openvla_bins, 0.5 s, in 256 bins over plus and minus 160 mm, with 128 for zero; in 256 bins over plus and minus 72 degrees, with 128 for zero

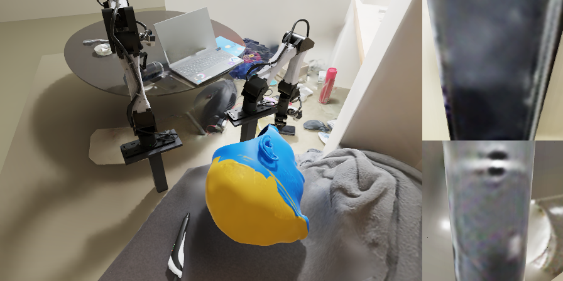R -327 -347 1121, 12 62 78, 66 54 -53, 91. L 382 -97 1440, -1 70 71, -14 70 -70, 92. Camera 1007, 0 -70 -72

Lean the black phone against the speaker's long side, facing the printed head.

128 128 128 128 128 128 255 129 140 141 128 129 128 255
